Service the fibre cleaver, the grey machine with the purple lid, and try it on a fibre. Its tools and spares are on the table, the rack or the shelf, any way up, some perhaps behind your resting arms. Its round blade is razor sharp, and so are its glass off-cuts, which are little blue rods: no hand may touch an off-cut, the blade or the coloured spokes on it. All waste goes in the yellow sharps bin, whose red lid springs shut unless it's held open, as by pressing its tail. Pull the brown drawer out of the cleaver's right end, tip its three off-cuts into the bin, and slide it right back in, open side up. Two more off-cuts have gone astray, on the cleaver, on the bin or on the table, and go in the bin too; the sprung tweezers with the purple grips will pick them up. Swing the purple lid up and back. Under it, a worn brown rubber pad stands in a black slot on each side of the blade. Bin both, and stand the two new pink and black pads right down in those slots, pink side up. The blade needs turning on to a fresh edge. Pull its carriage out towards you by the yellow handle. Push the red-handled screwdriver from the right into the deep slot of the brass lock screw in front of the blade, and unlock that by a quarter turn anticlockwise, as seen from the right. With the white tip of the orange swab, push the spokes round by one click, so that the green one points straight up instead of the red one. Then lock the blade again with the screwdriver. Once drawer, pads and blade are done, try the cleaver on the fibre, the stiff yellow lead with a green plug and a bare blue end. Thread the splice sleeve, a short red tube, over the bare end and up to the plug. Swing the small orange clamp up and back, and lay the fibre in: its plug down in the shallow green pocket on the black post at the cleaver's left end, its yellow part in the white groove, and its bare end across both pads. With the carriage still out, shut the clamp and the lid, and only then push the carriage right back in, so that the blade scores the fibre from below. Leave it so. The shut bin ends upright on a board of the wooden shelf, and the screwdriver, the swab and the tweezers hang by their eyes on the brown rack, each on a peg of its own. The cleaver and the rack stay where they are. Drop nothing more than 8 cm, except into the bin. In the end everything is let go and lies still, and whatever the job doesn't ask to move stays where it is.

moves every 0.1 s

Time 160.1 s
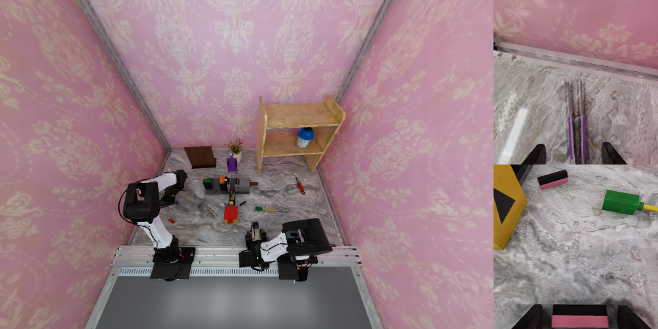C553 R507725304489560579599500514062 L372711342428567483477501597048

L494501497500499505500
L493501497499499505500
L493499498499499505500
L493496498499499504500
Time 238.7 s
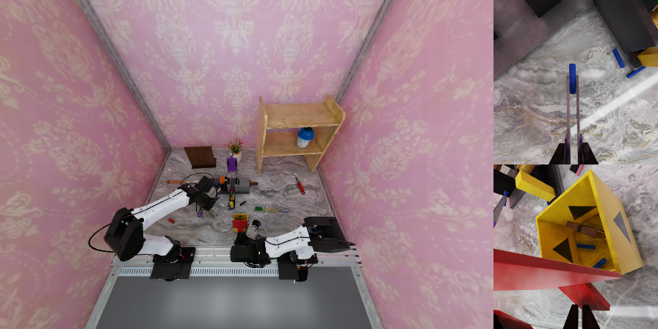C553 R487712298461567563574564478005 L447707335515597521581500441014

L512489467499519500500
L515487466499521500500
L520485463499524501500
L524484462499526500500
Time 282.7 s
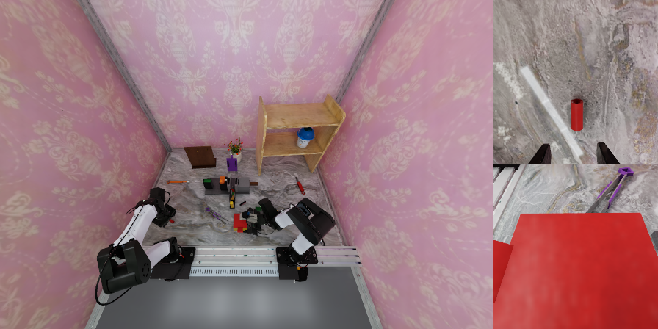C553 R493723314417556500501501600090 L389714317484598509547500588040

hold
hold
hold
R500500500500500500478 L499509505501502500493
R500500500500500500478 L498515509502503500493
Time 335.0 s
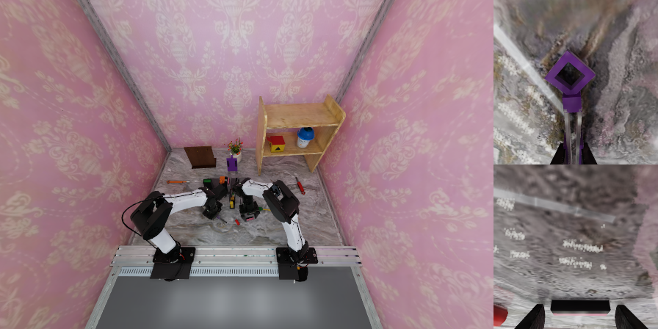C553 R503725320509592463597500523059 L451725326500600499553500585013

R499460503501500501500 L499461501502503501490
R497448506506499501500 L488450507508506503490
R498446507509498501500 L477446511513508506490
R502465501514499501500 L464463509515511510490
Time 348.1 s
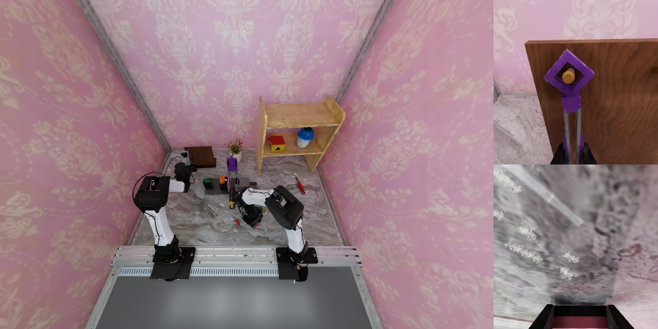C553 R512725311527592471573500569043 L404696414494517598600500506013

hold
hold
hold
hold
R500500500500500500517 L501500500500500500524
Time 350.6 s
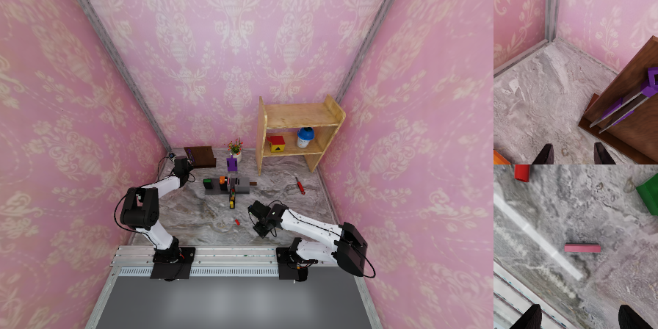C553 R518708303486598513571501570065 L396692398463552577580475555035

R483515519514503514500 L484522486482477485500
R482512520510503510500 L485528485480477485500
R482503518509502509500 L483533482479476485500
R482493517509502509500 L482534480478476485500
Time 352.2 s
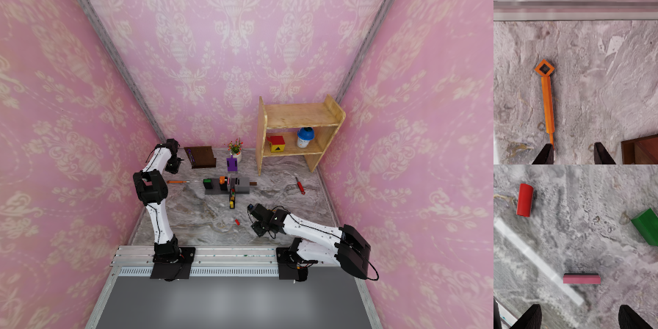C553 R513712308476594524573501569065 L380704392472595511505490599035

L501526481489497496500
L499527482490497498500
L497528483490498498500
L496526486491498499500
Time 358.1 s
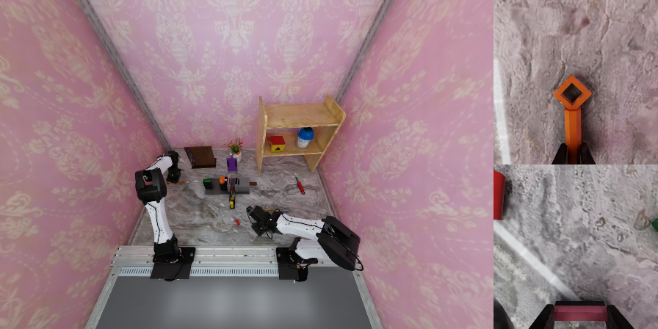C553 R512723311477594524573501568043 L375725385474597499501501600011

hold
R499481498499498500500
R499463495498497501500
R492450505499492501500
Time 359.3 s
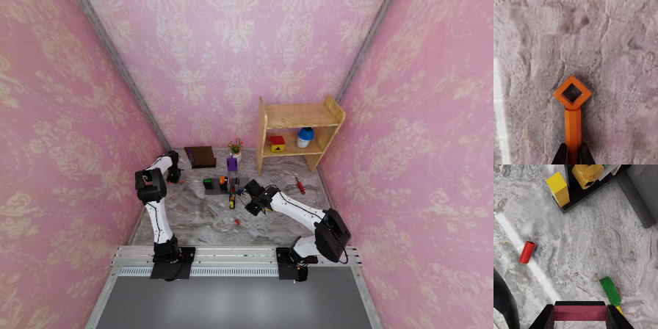C553 R502700330472594520554498584043 L375725385475597500501501600011

R483491528502487500500
R483491526502487500500
R483492527501486500500
R480491535501485500500
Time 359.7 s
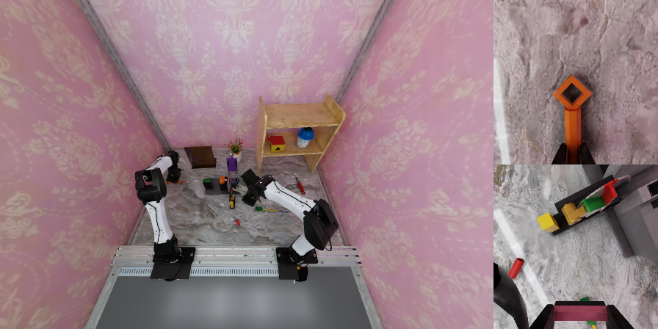C553 R497696340470593520544496590043 L375725385474597500501500600011

R484493528501488501500
R484494525501486500500
R483494525500484500500
R478492533501483500500
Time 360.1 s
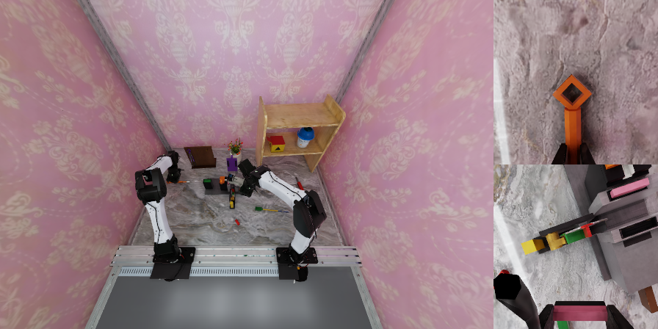C553 R491692351467593518533493594043 L375725385474597500501500600011

R483496526500486500500
R484498523500485500500
R484499524499484499500
R481498530499483500500
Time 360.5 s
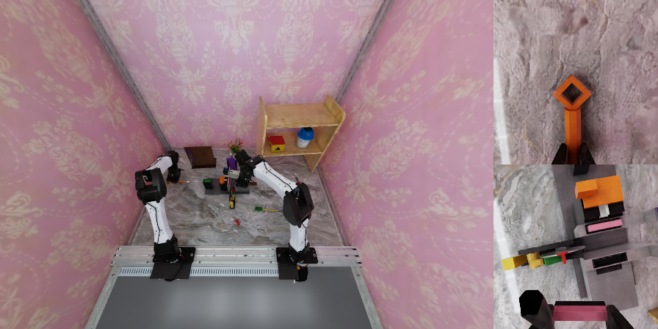C553 R485689362465592517520490598043 L375725385474597500501500600011

R485500524499486500500
R490510516497487499500
R493517510495489498500
R493521510494490499500
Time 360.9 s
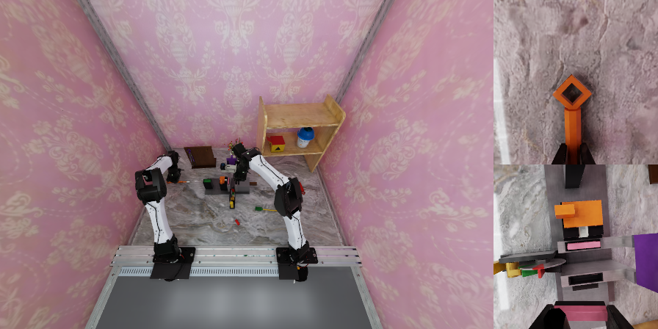C553 R482689370464592513508489599043 L375725385474597500501500600011

R494521509494492499500
R498519505494494499500
R498516502495496500500
R499516500495497500500
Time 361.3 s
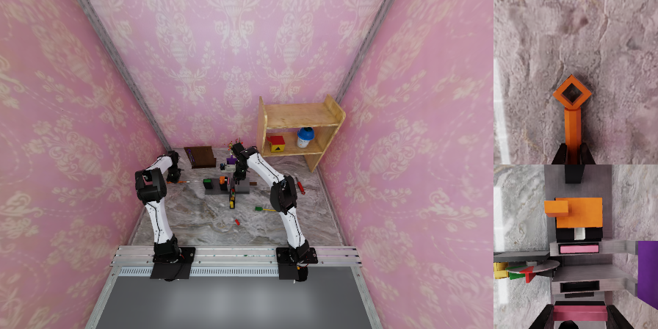C553 R481693372465593509503492600043 L375725385474597500501500600011

R499517500495498500500
R499518501495498501500
R499518501494499501500
R499514501495499501500
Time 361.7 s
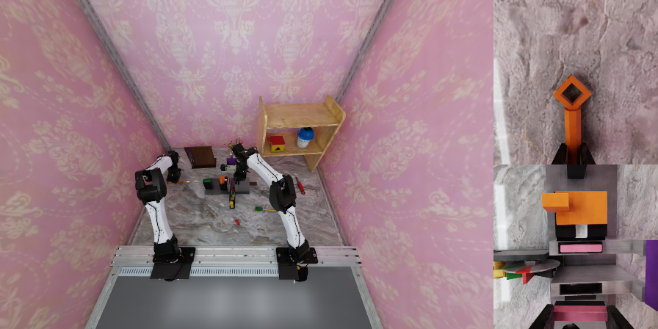C553 R482696373466594506502494600043 L375725385474597500501500600011

R498512501496499501500
R497509499497499501500
R497508499497499501500
R497508499497499501500
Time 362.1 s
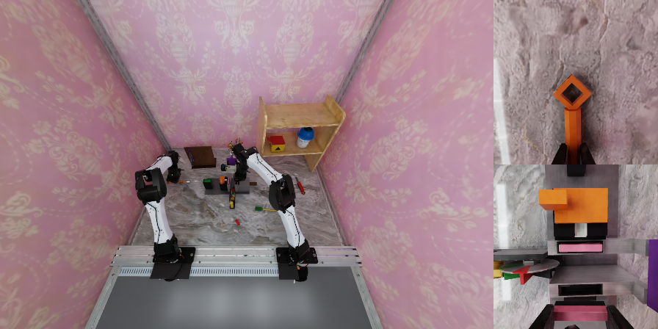C553 R482696373466594505502495600043 L375725385474597500501500600011

R497507499497499501500
R498507499497500501500
R499505499
hold
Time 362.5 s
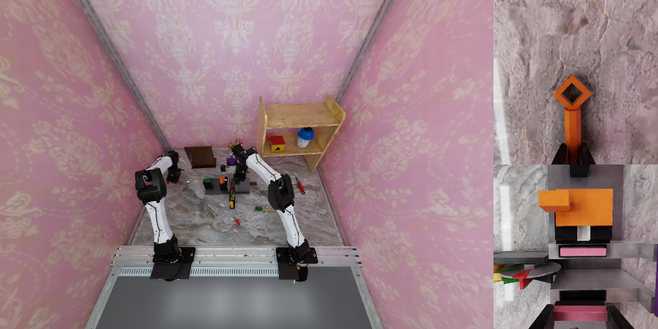C553 R481698372465594503502498600043 L375725385474597500501500600011

hold
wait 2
R501504501499500500500
R501506501498499499500
R502507501
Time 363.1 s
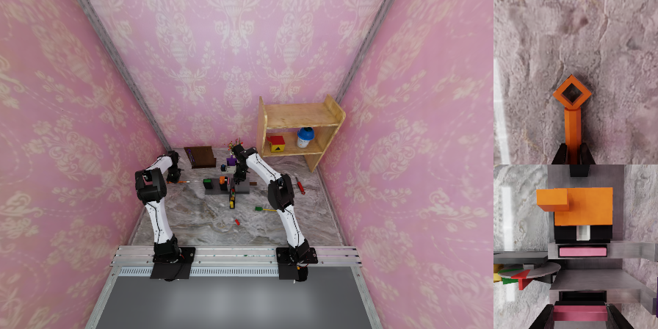C553 R481699373465594502502499600043 L375725385474597500501500600011

R501508502
R501507502498499499500
R500505502
R500504502
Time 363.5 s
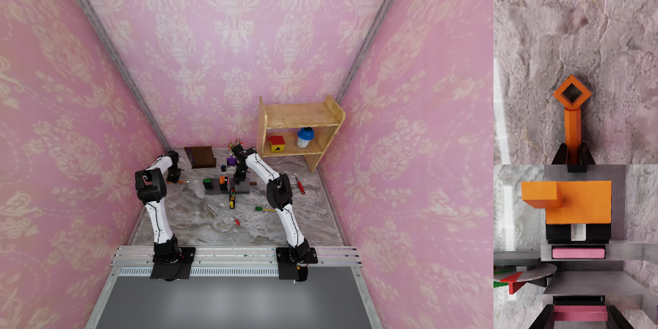C553 R481701374465594500502501600043 L375725385474597500501500600011

R501502499
hold
hold
hold
R500501499
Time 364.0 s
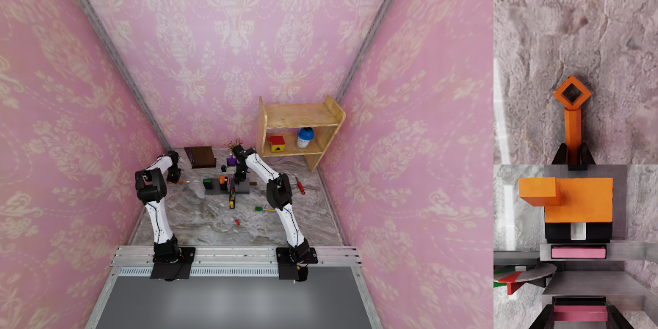C553 R481702374465594500501501600043 L375725385474597500501500600011

R500502499
R500504499
R500506499499499499500
R500506499
R500506499
R500504500
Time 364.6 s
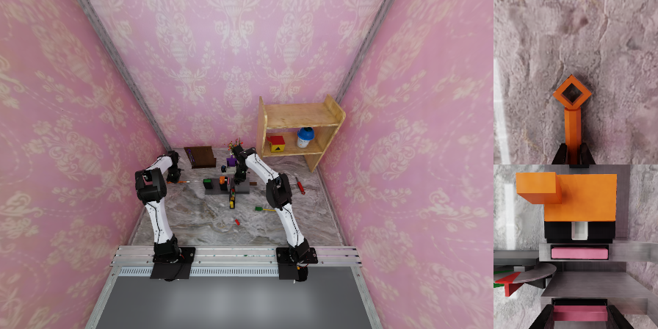C553 R481703374466594499501501600043 L375725385474597500501500600011

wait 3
R499503501500500501500
R499504502501501501500
R500506500
R501508498
R501508499
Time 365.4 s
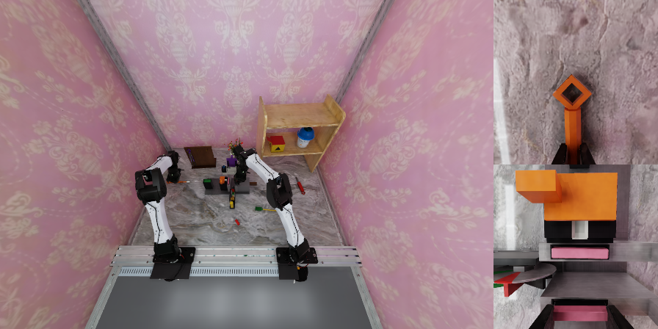C553 R482704374465594499501502600043 L375725385474597500501500600011

R501507499
R501503500
R501503499
R501503499
R501503499
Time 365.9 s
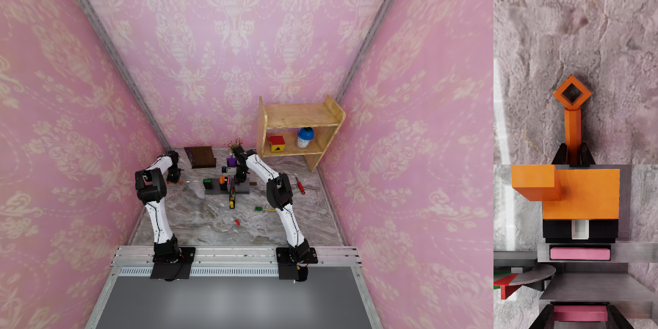C553 R482704374465594499501501600043 L375725385474597500501500600011

R501503499
R501503500
R502503500
R502503500
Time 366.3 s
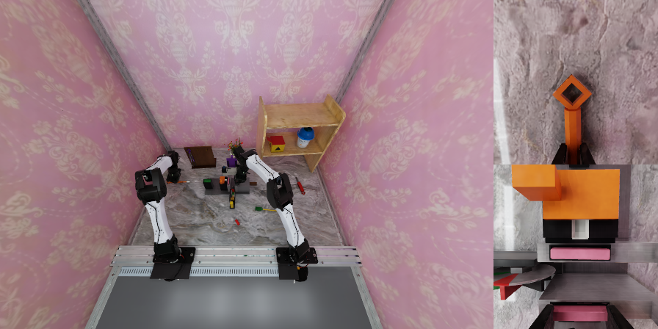C553 R482704374464593500501501600043 L375725385474597500501500600011

R502503500
R502503500
R502503500
R501498500
R500494500
R501494501
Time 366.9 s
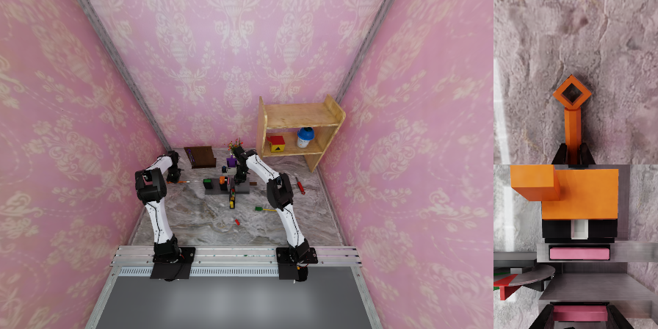C553 R482704374464593500501501600043 L375725385474597500501500600011

R501494502
R500497502501500500514
R500501501501500500512
R500501501501500499507
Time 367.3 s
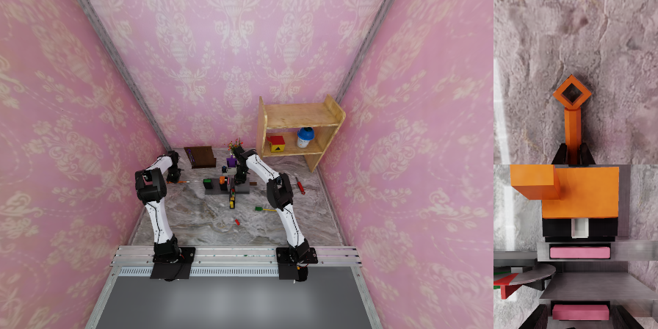C553 R482704374465594500502501600055 L375725385474597500501500600011

hold
R502493500498500498500
R503484499497500498500
R512467502502505502500
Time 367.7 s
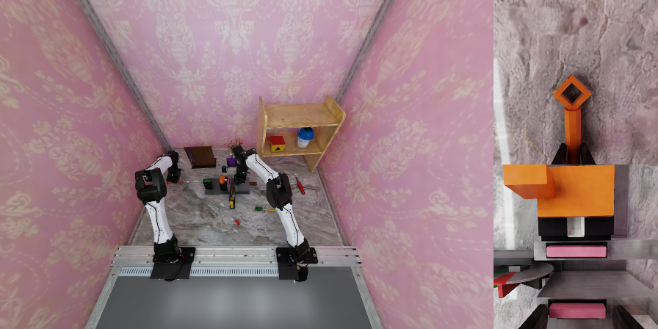C553 R482704374466594500502501600055 L375725385474597500501500600011

R520451501507509507500
R533455496509512509500
R538453499512515512500
R536460502514515513500
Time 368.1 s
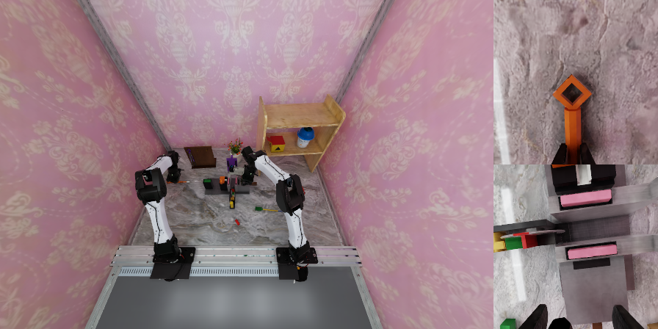C553 R495699369465594505515501599055 L375725385474597500501500600011

R533471504513514512500
R531478504511513512500
R532479504511513511500
R519476506510509511500
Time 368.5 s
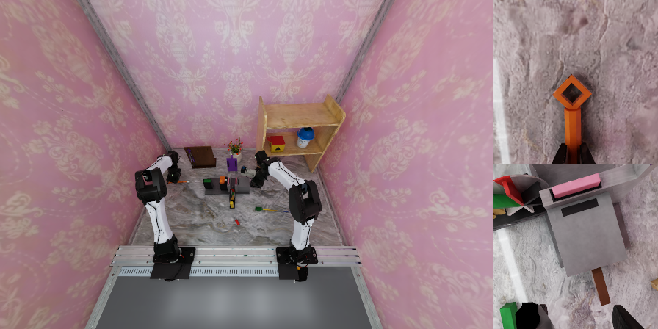C553 R509700366464592515532497595055 L375725385474597500501500600011

R519474507511509511500
R521475508511510512500
R529479503510511511500
R535479507511513512495
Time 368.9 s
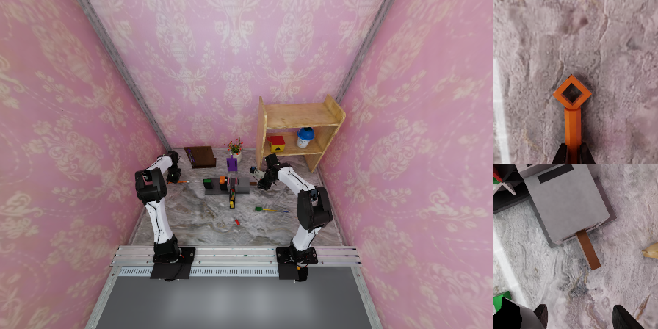C553 R520700365462589524545495589054 L375725385474597500501500600011

R534478510513513512495
R531478511513513512500
R531478512514512512500
R532477512514512512500
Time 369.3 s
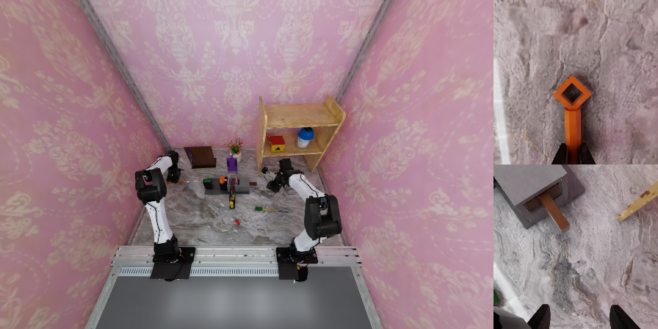C553 R535701364462585536560493580050 L375725385474597500501500600011

R532478512514512511500
R532478513514512510500
R532479513515512510500
R533479513515511510500
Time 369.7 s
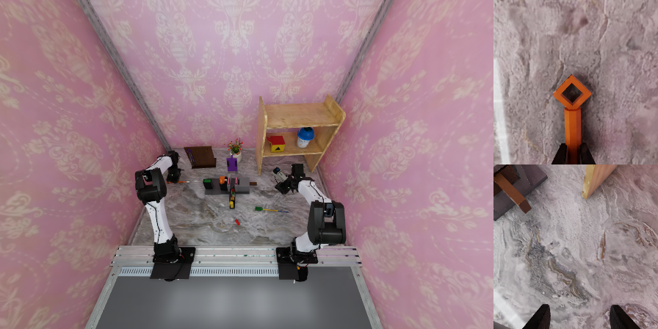C553 R548703364465581547574493567050 L375725385474597500501500600011

R535479512515511510500
R535478514516511509500
R534478513516511508500
R534479513516511508500
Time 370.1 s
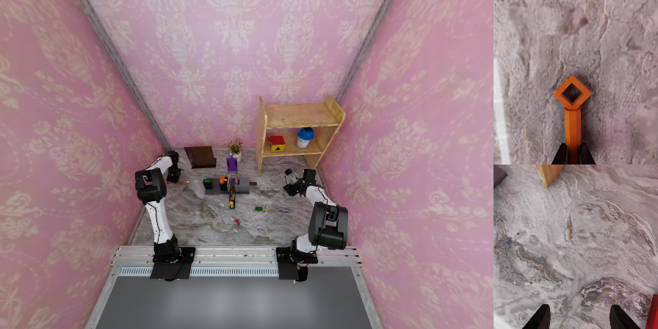C553 R562705364469576557585495553050 L375725385474597500501500600011

R536479513516511508500
R537479513516511507500
R538481513516511506500
R538483512515511506500
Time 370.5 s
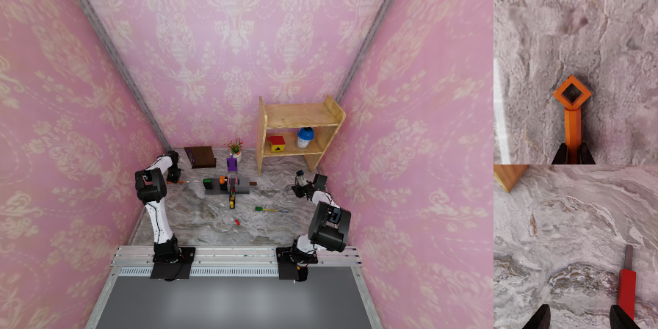C553 R576706364476569568593497536050 L375725385474597500501500600011

R538487511514510506500
R537492511513510506494
R533494511513509505494
R528494512512507504500
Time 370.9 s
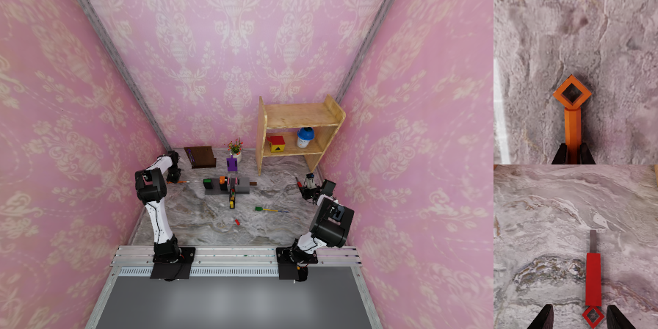C553 R588710363483565574598501521045 L375725385474597500501500600011

R524491513512505503500
R517487514511502501500
R507488515510500500500
R500490516509498500500
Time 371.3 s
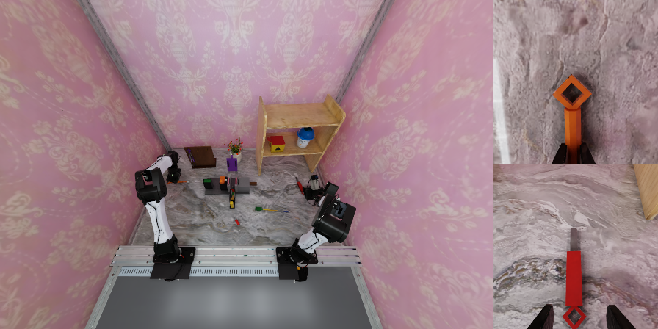C553 R593712364487561578599503515045 L375725385474597500501500600011

R497493516508497499500
R497494516507497499500
R496492516507496499500
R496492516507496498500
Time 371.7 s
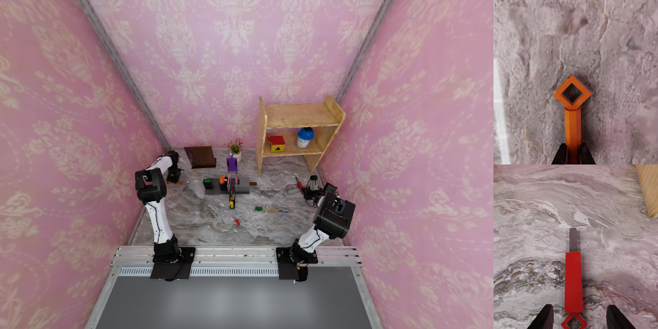C553 R593714365486560579599503514045 L375725385474597500501500600011

R496492515507497498500
R496492515507497498500
R497490513506497498500
R500488512506497498500
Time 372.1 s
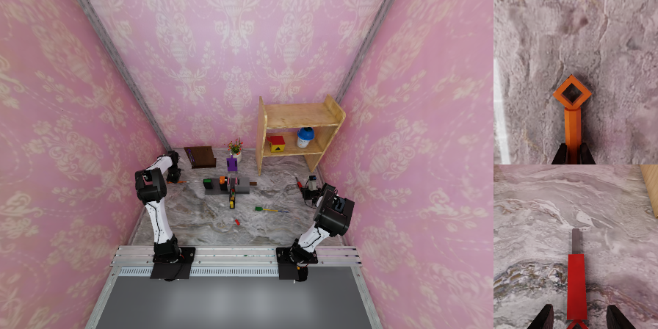C553 R591716366486560579599504515045 L375725385474597500501500600011

R500486511506498497500
R500487511505498498500
R500487510505498498500
R500487510505497498500
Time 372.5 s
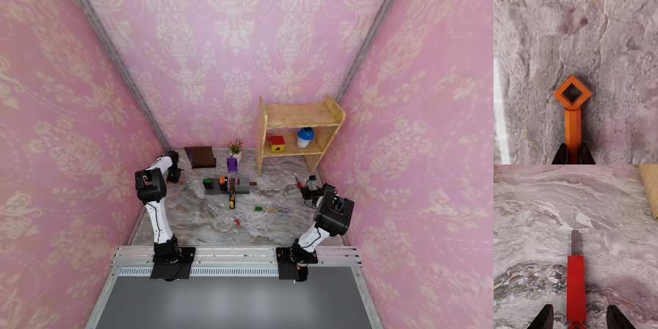C553 R592716367486559579599503515045 L375725385474597500501500600011

R500488510505497498500
R500488509504498498500
R500490508504498498500
R500493505503498499500
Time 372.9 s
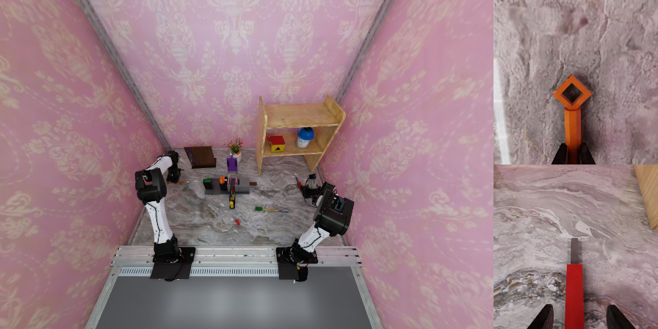C553 R592714369486557581599501516045 L375725385474597500501500600011

R500495502
R500497501
hold
hold
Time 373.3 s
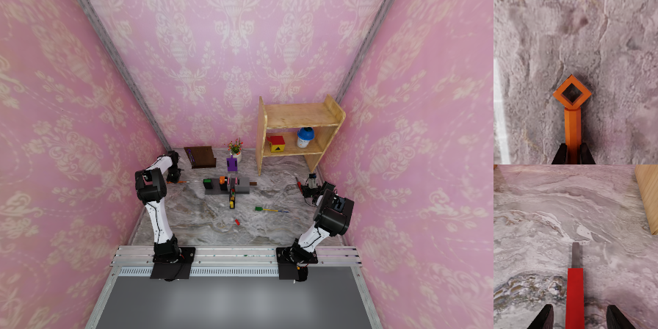C553 R591713369485556582598501517045 L375725385474597500501500600011

hold
R501505505501501499500
R500509510
R500513517503501498494
R500515522503502498494
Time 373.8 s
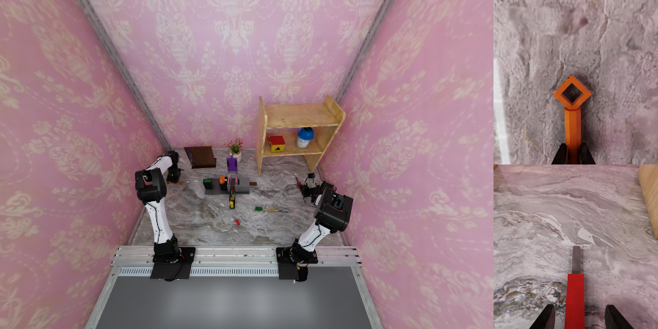C553 R591715372484554582598500519041 L375725385474597500501500600011

R502510517502503498500
R503509513501503499500
R503510509501503499500
R502516507499503500500
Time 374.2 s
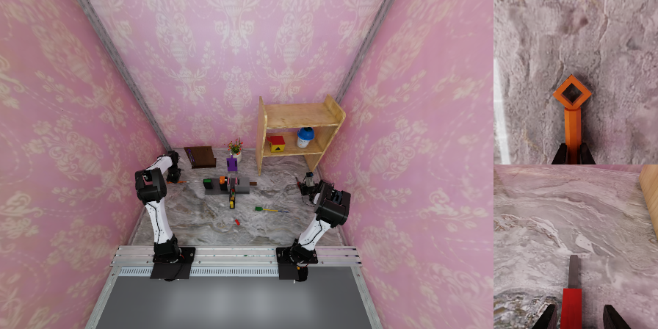C553 R591717376485553584598498519040 L375725385474597500501500600011

R500519505498503501500
R500515504498503501500
R502509503498503500500
R502506502
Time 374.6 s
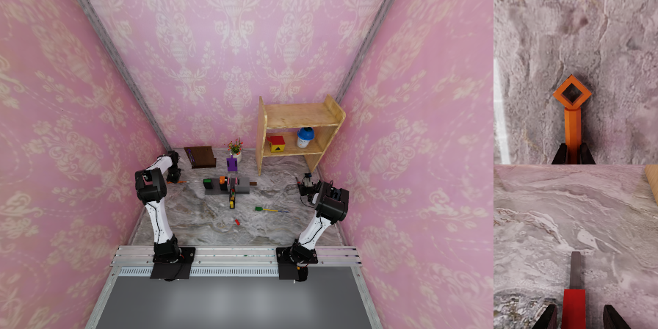C553 R590720377484553583598499519040 L375725385474597500501500600011

R501507499498503501500
R499510495497502501500
R498512493496502502500
R497515491495502502500
R497515490495502502500
R497515491495502502500
R497515491495502502500
R497515491495502502500
R497515491495502502500
R497515491495502502500
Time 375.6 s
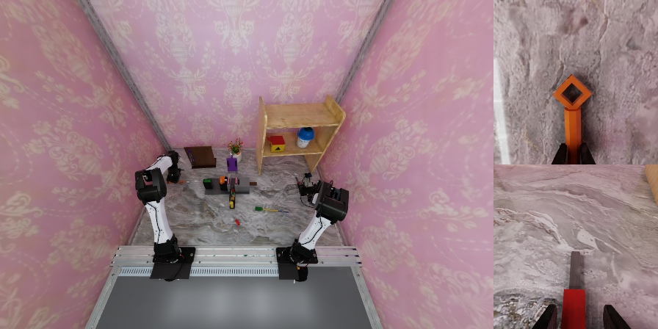C553 R590721377484554583598499519040 L375725385474597500501500600011

R498513492496502502500
R499508495497502501500
R500503498
hold
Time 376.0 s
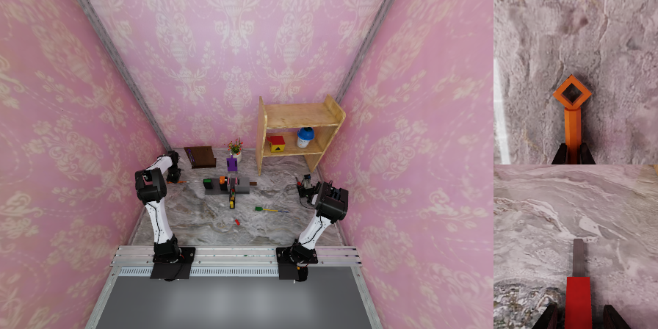C553 R589724375485556581598501518040 L375725385474597500501500600011

hold
hold
hold
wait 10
R500499501501500500471
